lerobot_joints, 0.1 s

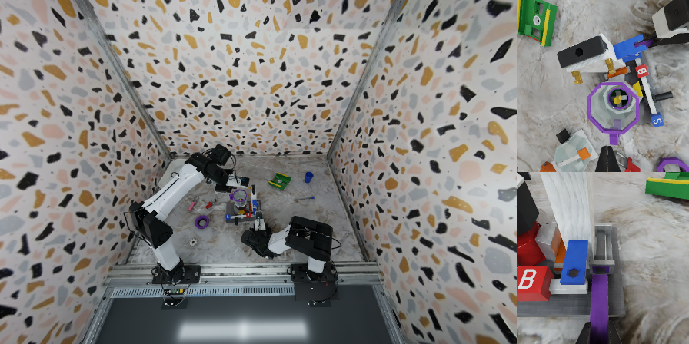R joints 70 101 30 17 52 47, 233 -63 29, 87 6 -49, 7 -100 1, 13. L joints -33 104 108 -75 14 69, 312 52 242, 16 -40 -90, -95 20 -25, 0. Camera -138 -48 898, 64 -2 -77, -1 -100 1
{"right_j1.pos": 69.5, "right_j2.pos": 100.9, "right_j3.pos": 29.6, "right_j4.pos": 17.4, "right_j5.pos": 52.2, "right_j6.pos": 46.9, "right_grip.pos": 14, "left_j1.pos": -32.9, "left_j2.pos": 103.7, "left_j3.pos": 108.4, "left_j4.pos": -74.6, "left_j5.pos": 13.9, "left_j6.pos": 68.5, "left_grip.pos": 0}

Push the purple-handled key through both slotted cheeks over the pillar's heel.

{"right_j1.pos": 69.5, "right_j2.pos": 100.9, "right_j3.pos": 29.6, "right_j4.pos": 17.4, "right_j5.pos": 52.2, "right_j6.pos": 46.9, "right_grip.pos": 0, "left_j1.pos": -37.6, "left_j2.pos": 109.3, "left_j3.pos": 117.4, "left_j4.pos": -74.4, "left_j5.pos": 10.5, "left_j6.pos": 63.5, "left_grip.pos": 0}
